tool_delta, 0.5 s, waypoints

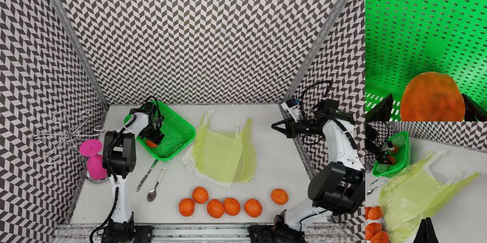R 383 644 486, -67 58 47, 72 35 60, 0. L -176 853 566, 0 99 15, 87 7 -49, 89. Camera 903, -1 78 63, 100 1 0

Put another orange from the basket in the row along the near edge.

R500500500500500500500 L496505509498499499482
